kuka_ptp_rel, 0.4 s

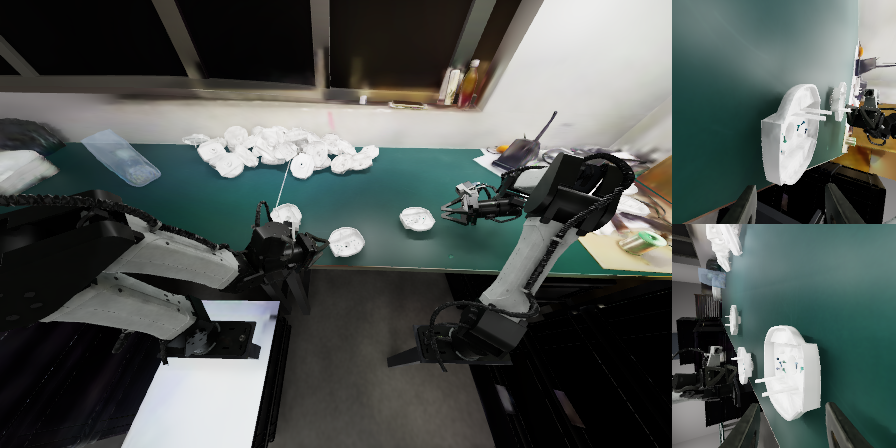R joints -32 137 99 -83 -61 -47, 385 -376 62, 24 88 -42, 8 -45 -89, 45. L joints -46 87 16 42 6 -81, 233 40 60, 53 -71 -47, 21 -43 88, 45. Camera -71 -4 557, 62 1 -78, 2 -100 0

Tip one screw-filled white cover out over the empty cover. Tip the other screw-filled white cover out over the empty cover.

R: PTP_REL {A1 0.40, A2 1.91, A3 -4.44, A4 6.82, A5 -0.20, A6 0.64}
R: GRIP(45.1)
L: PTP_REL {A1 -0.95, A2 11.97, A3 -1.03, A4 12.99, A5 -0.83, A6 -0.49}
L: GRIP(43.7)
